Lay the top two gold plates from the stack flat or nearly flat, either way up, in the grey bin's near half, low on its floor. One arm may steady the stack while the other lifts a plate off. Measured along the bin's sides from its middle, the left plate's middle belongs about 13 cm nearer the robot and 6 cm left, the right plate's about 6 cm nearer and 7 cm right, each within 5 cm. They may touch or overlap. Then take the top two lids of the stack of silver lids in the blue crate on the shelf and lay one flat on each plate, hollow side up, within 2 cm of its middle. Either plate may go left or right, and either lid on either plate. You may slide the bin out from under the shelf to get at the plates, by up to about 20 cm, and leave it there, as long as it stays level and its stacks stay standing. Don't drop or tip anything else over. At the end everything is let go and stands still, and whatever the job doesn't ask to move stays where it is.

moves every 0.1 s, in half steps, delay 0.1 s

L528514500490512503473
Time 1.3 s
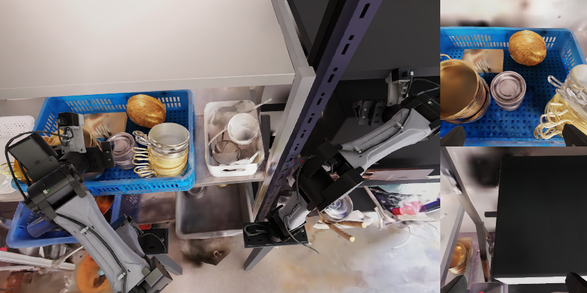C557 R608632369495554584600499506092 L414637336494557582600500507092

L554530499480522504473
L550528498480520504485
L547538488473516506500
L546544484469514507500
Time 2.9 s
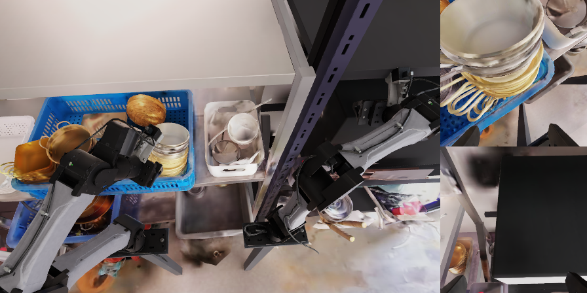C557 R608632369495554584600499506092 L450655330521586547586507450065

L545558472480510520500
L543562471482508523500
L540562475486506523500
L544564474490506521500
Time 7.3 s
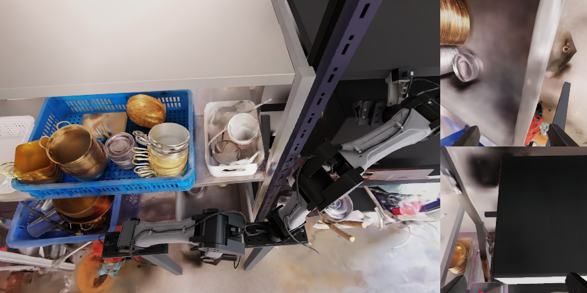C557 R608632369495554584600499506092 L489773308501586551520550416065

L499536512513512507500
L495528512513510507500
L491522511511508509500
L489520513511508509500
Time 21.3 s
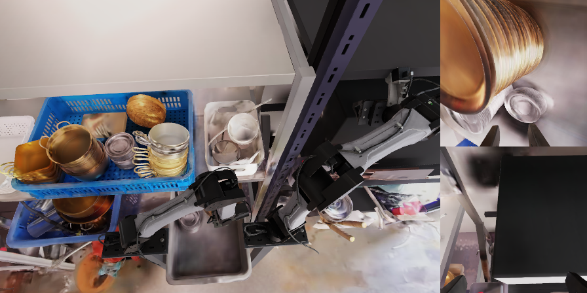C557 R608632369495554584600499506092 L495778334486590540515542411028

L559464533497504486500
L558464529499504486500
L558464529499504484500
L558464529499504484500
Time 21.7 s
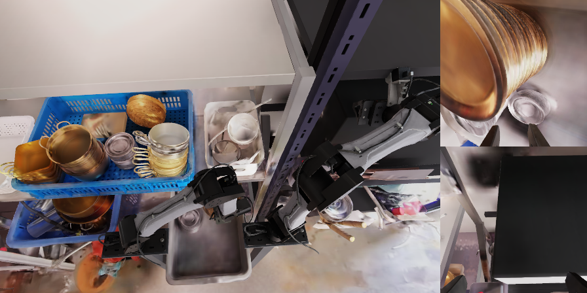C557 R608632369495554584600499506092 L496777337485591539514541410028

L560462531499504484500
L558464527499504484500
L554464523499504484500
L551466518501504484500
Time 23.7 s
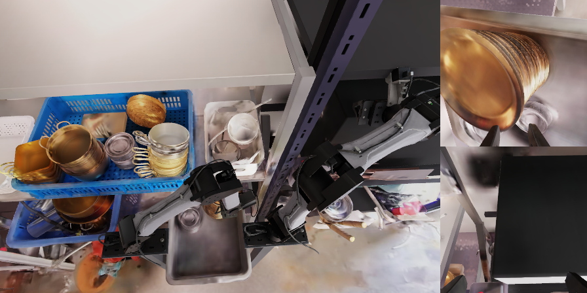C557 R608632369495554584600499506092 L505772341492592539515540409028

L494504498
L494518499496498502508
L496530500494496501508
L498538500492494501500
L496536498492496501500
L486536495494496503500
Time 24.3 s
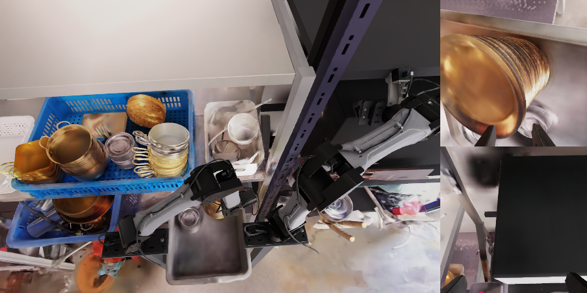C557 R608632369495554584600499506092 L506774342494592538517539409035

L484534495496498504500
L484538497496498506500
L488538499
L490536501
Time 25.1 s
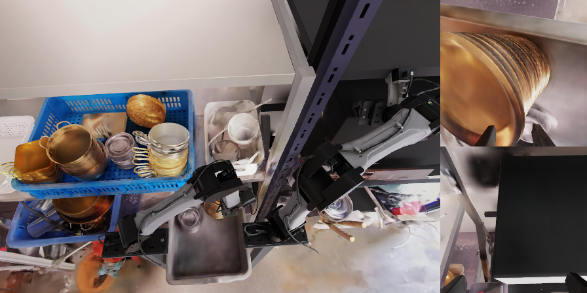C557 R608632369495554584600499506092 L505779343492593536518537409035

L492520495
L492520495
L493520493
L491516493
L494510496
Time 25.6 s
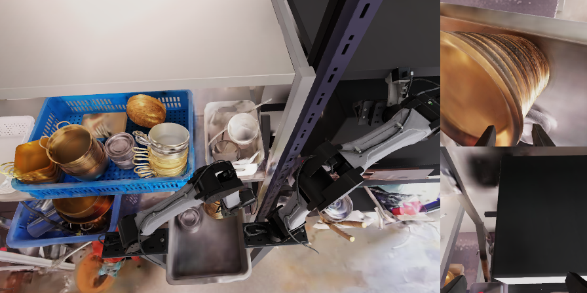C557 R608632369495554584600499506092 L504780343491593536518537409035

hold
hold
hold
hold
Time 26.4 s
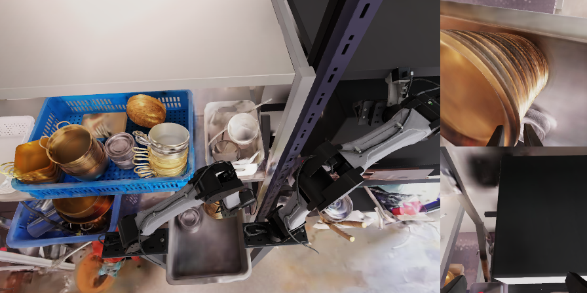C557 R608632369495554584600499506092 L504781343491593535517536408015

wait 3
L506490504
L511480509
L511470509
L513458509
L510450501
L506442495
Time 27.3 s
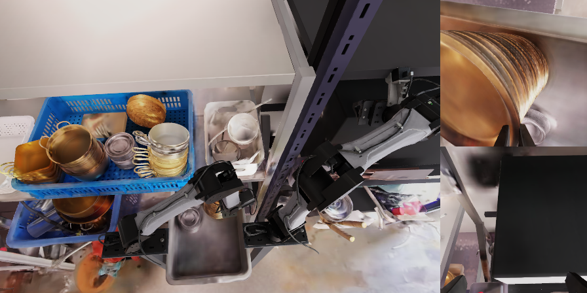C557 R608632369495554584600499506092 L504781343491593535517536408010

L507440491
L515446489
L519452490
L519456488
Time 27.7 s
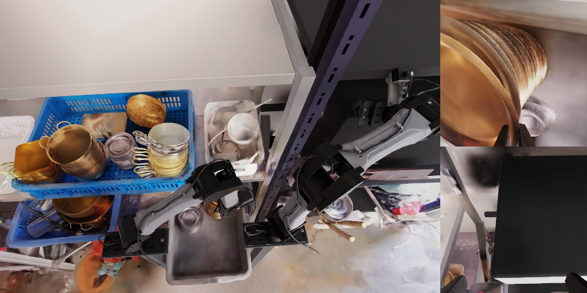C557 R608632369495554584600499506092 L502778341490594534516535408010

L519456484504498496490
L521454486504496494490
L521454492504496494490
L522456498504496494490
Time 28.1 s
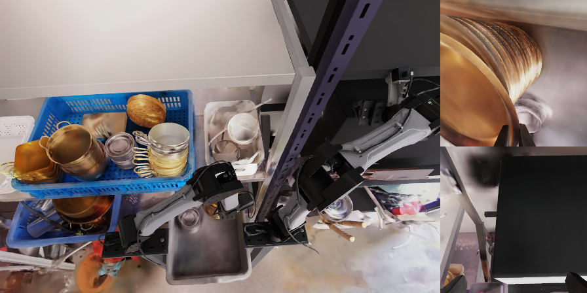C557 R608632369495554584600499506092 L501778338490594534515535408010

L522460504504496494490
L522460504504496494490
L522462504504496494490
L522460504504496494490
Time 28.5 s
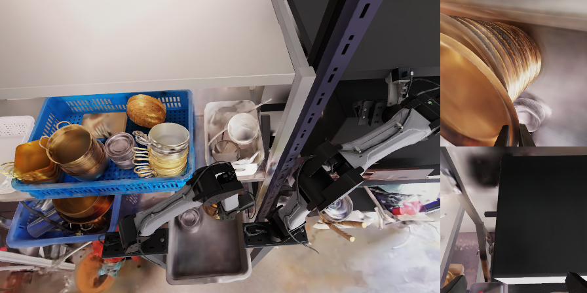C557 R608632369495554584600499506092 L501777338490594534516535408010

L522466504504498494490
L514476503
L502490502
L492500499
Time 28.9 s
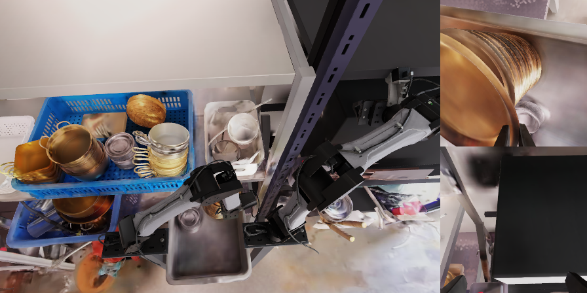C557 R608632369495554584600499506092 L505772339493593535518536408010

L490502499
L496502502
L498502502
hold
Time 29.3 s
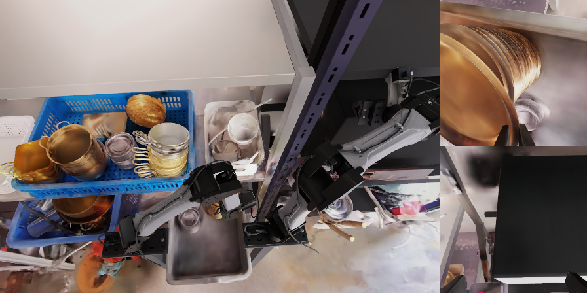C557 R608632369495554584600499506092 L504772338492593535518536408010

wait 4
L477496486502508502490
L453490468500516502490
L436482454500522500490
L470480471502520494490
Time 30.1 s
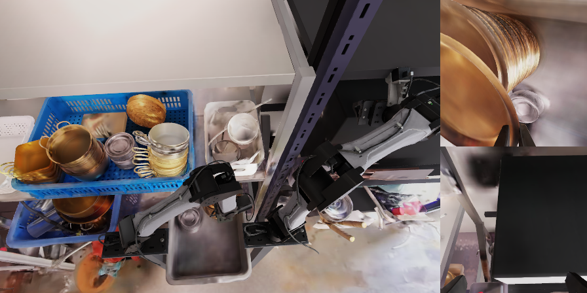C557 R608632369495554584600499506092 L495772334488593534514535407010

L502474474503526486490
L515470467504532482490
L500464448501538484490
L495468435499542486490
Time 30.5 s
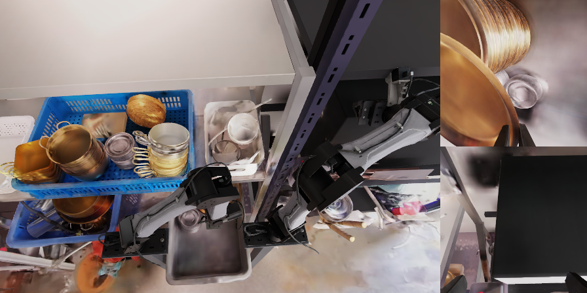C557 R608632369495554584600499506092 L488769327492593535503535407010

L498472430495544488490
L513480443495538486490
L525482438491542483490
L528484428487546483490
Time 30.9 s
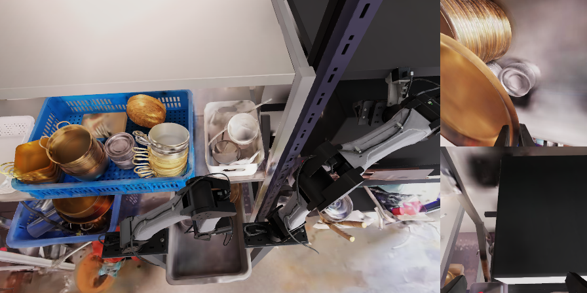C557 R608632369495554584600499506092 L481765316497593536484535408010

L525488418481552484490
L519494415479556490490
L524506424477554492490
L528512430475556492490
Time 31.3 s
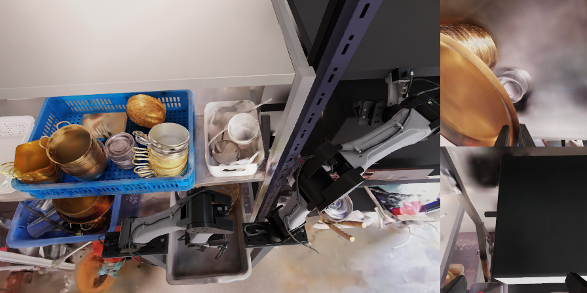C557 R608632369495554584600499506092 L481763305506595530463531412010

L529522440473556492490
L518532447470558495490
L509550459470558499490
L505562466470560499490
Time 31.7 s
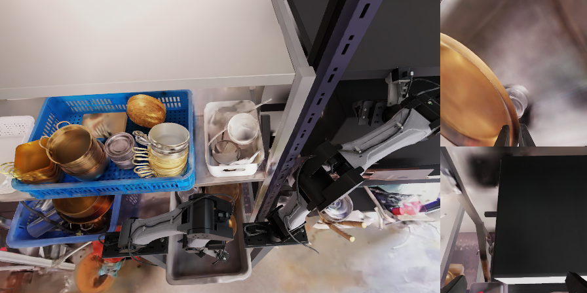C557 R608632369495554584600499506092 L484765299514597520443524422010

L507574483470562495490
L519580492471564490490
L512584497475562484490
L502586498479562482490
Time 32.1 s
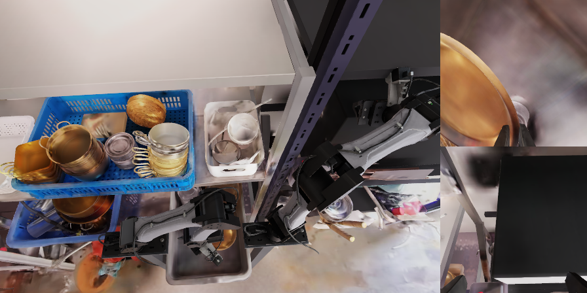C557 R608632369495554584600499506092 L483777300514599507426515435010

L499574494484556481490
L496574496492552481490
L502574500498548480490
L501582506502544478490
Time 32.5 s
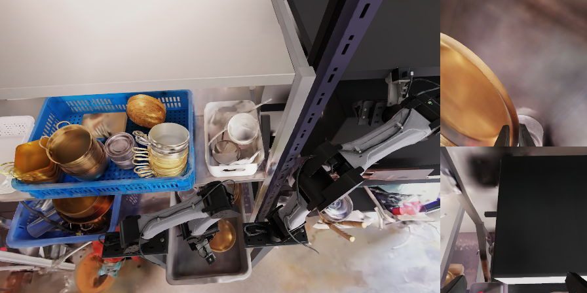C557 R608632369495554584600499506092 L480789303517599501414515451010

L502560500500534482490
L511556507507530483490
L523558514516528481490
L526566522520526482490
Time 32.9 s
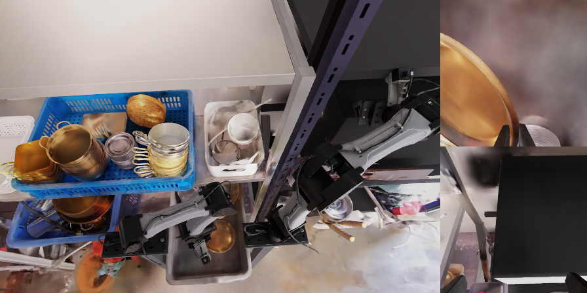C557 R608632369495554584600499506092 L480800306522598503409521464010

L509564513515518487490
L500554502507514493490
L498546498502508494490
L499538494501508494490
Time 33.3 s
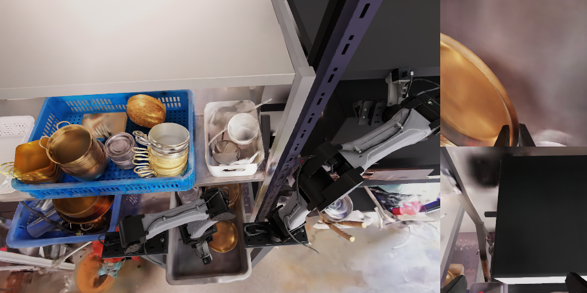C557 R608632369495554584600499506092 L483809310526596510408528472010

L493532491498506496490
L487530487496506496490
L487528487496506498490
L487528487494506498490
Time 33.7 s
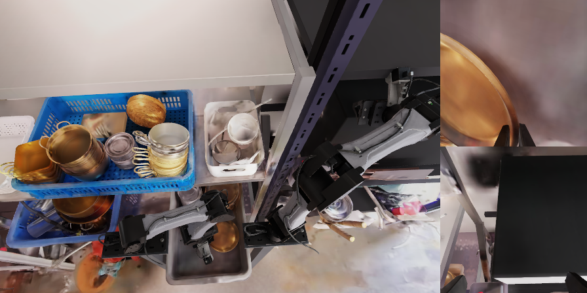C557 R608632369495554584600499506092 L484813310527596511408529473010

L489528487494506498490
L485528485494506498490
L485524485494506498490
L487518485494506498490
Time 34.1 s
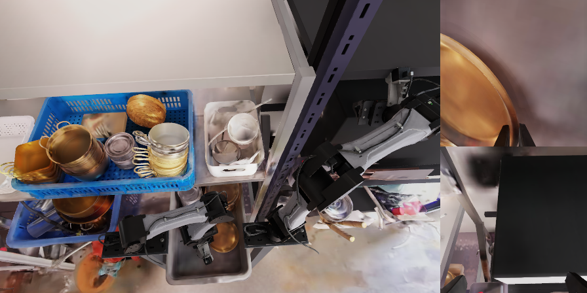C557 R608632369495554584600499506092 L484816310527595512408530473010

L491514485494506498490
L491512485494506498490
L491512485494506498490
L491510485494506498490
L491512485494506498491
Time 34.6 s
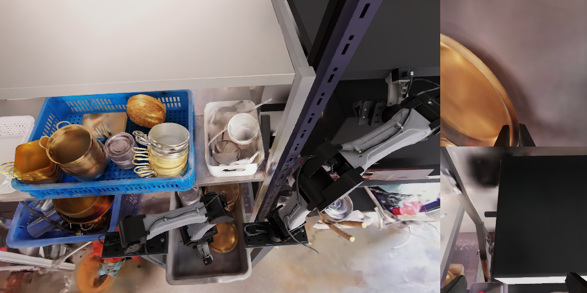C557 R608632369495554584600499506092 L483817310527595512408529473010

L493508487494506498490
L495504488494504498490
L501500490494502496490
L501500492
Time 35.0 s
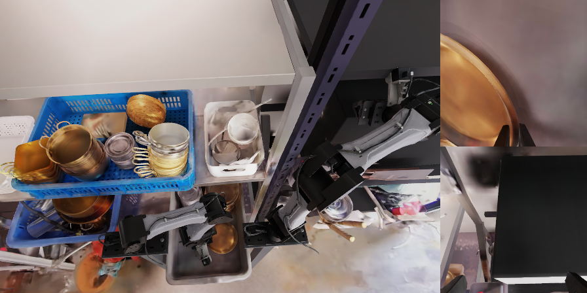C557 R608632369495554584600499506092 L482818309527596510408529474010

L500500496
hold
hold
hold
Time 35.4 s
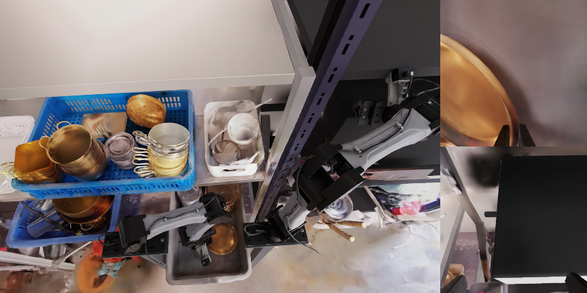C557 R608632369496554584600499506092 L482818309529595508408530474010

hold
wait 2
L498498500500500500518
L498498500500500500518
L498500500500500502515
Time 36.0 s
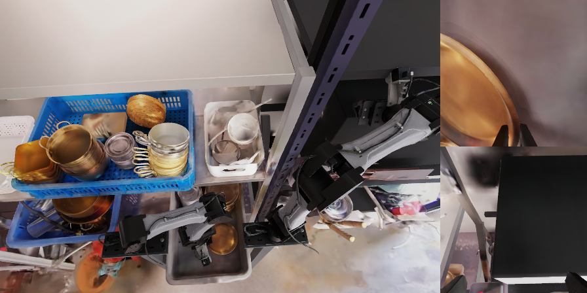C557 R608632369496554584600499506092 L483818309529595509408531474019

L494500498
L494500498
L494500498
L492490497
L490478497
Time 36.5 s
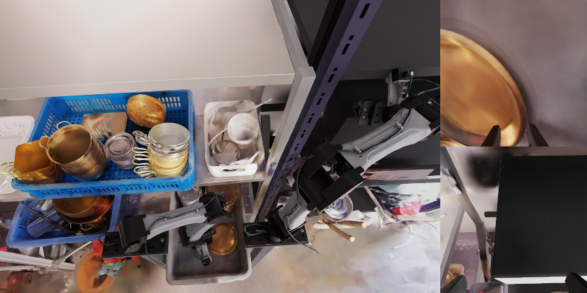C557 R608632369496554584600499506092 L483818309530595509408531474027

L492460497
L508446505
L546436530505484492500
L574434550505468488500
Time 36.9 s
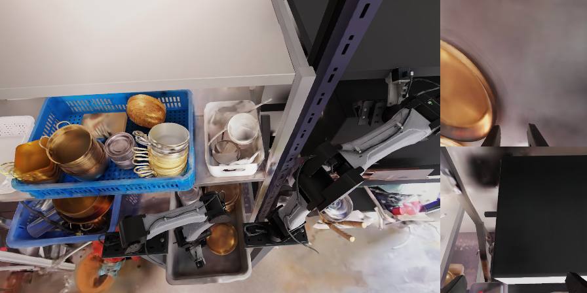C557 R608632369496554584600499506092 L475814306523597506407524473027

L583436561505454490500
L573436562504444494500
L550440554504438502500
L532444547501436508500
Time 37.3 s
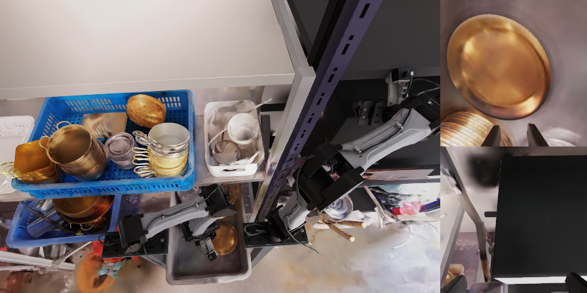C557 R608632369496554584600499506092 L488804313529595511414531459027

L527442542501436510500
L529438543501434508500
L531434539503434506500
L531434535505436506500
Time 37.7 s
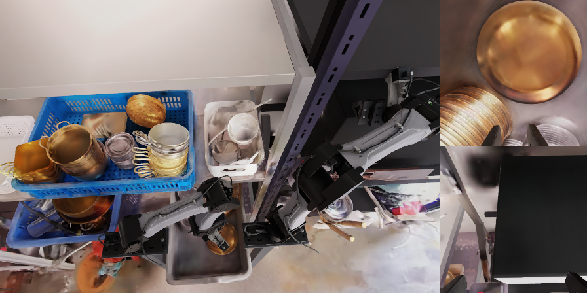C557 R608632369496554584600499506092 L493796319523596517429529435027

L527434532506436504500
L525434532508436505500
L521434536508436505500
L521436536510436505500
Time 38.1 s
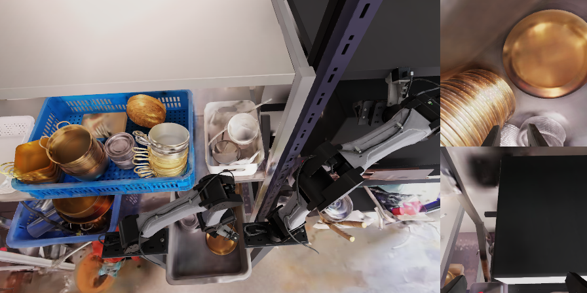C557 R608632369496554584600499506092 L498787322517596522449528418027

L521442540510436503500
L526446544512436501500
L530450551512436499500
L530452555514436499500
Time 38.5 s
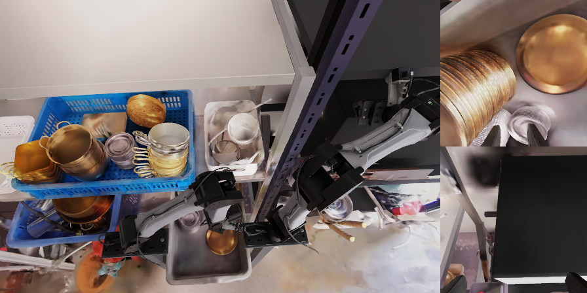C557 R608632369496554584600499506092 L499781326509596526473528408027

L522460546512452499500
L520464546512456499500
L516468548512458501500
L522466552514458499500
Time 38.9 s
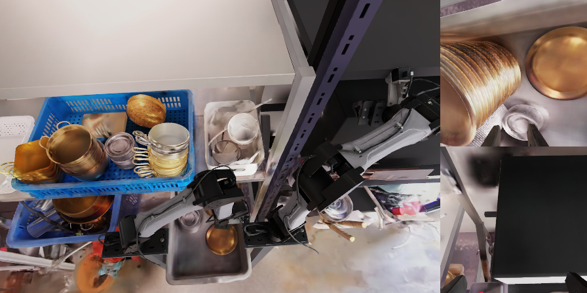C557 R608632369496554584600499506092 L501779329503596528493529404027

L522468544514466499500
L517472538514470499500
L513474535514472501500
L519476540514472499500
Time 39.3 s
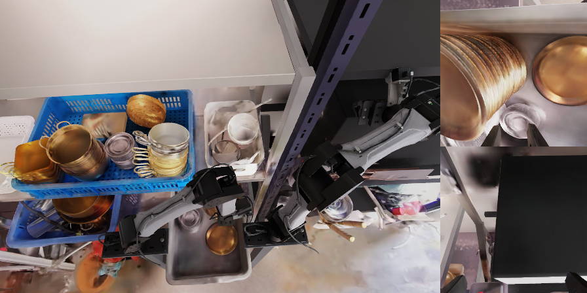C557 R608632369496554584600499506092 L503778332499595530506530405027

L519478542514472499500
L515480541514472501500
L505484535514476503500
L500486526512482505500
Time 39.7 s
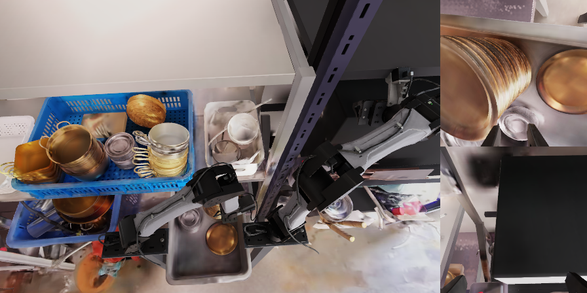C557 R608632369496554584600499506092 L506776336498595532516532407027

L494490520510486505500
L495490518510490505500
L496490520510492505500
L498490520510492505500
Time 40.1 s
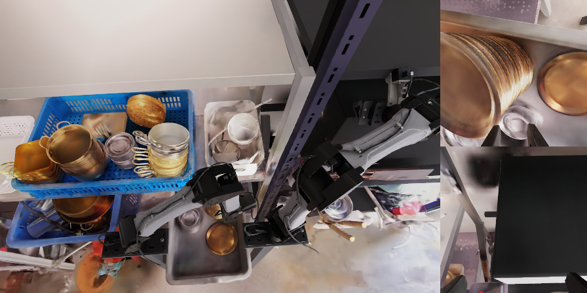C557 R608632369496554584600499506092 L506776336496595532520532407027

L500490518510494503500
L499494512506496502500
L498496506
hold
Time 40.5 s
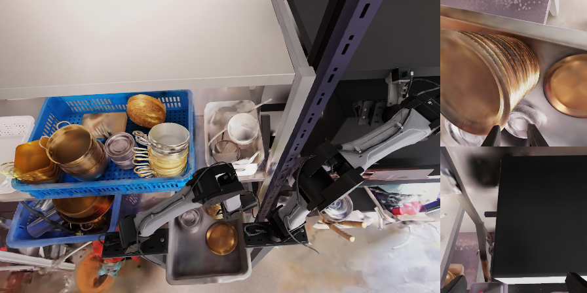C557 R608632369496554584600499506092 L506775338494593536522536409027

hold
hold
hold
L501510508502498498509
L499520516504496496509
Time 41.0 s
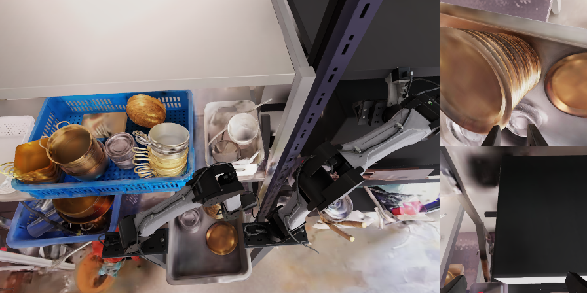C557 R608632369496554584600499506092 L506775339493593536522537410029

L496526520504496496505
L491528513
L493528507
L503526506
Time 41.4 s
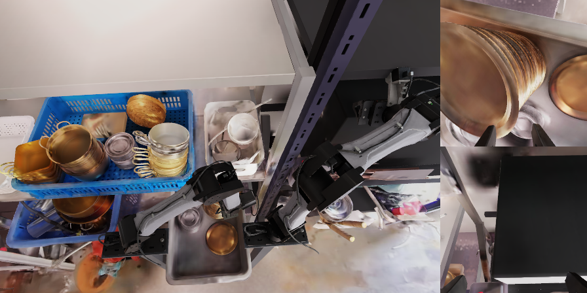C557 R608632369496554584600499506092 L504777341491593536524537410035

L509526509502502494500
L507526511
L503528510
L501528508
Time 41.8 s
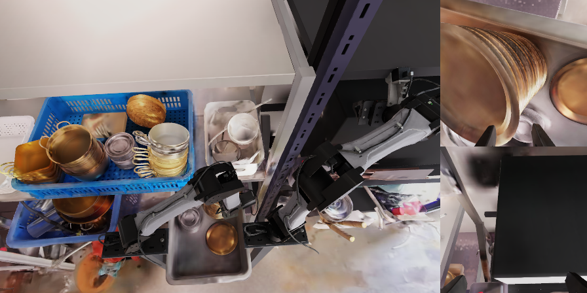C557 R608632369496554584600499506092 L505779342491593537525538411035

L504522504
L504516502
L506512501502506498500
L506512501502506498500
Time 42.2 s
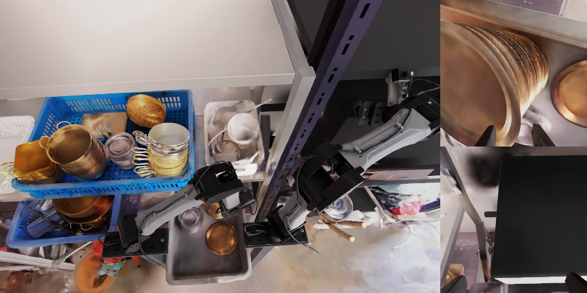C557 R608632369496554584600499506092 L504781343491593537526538411035

L506512501502506498500
L504512500502506498500
L502510498
L502506498
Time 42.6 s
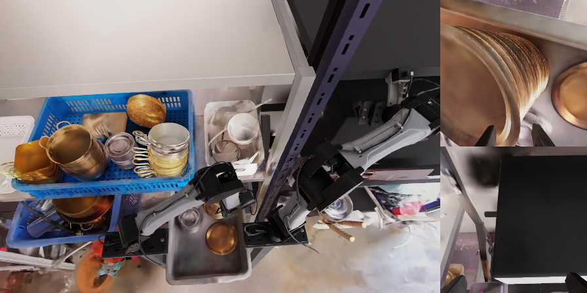C557 R608632369496554584600499506092 L504782343492592537525538411035

hold
hold
hold
L496502498
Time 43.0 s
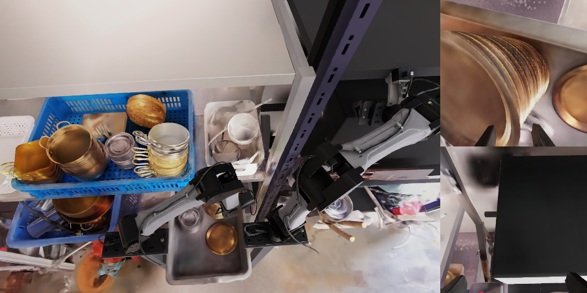C557 R608632369496554584600499506092 L505782344494592538524538411035

L494502498
L494502498
L496500498
L496500498
L496500498
L496500498498500502470
L496500498498500502470
L496500498498500502486
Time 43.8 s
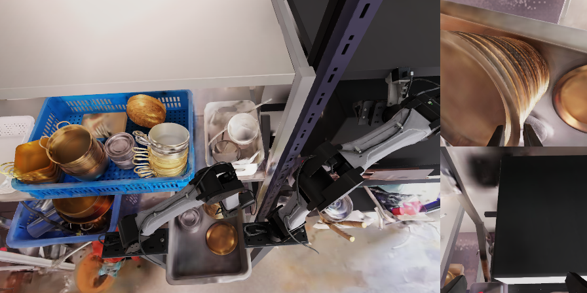C557 R608632369496554584600499506092 L505782344494592538524539411014

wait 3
L498500502
L496500506
L495498508
L495496510
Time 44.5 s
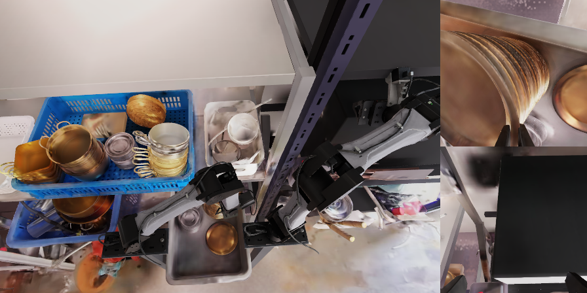C557 R608632369496554584600499506092 L505782344494592538524539411009

L495498510
L495498508
L498498506
L500498504
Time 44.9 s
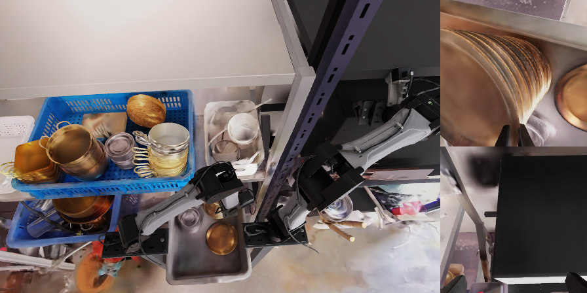C557 R608632369496554584600499506092 L505782344493592538523539411009

L500498504
L500498504
L500498502
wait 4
L510488505
L517478511
L515466509
L515456509
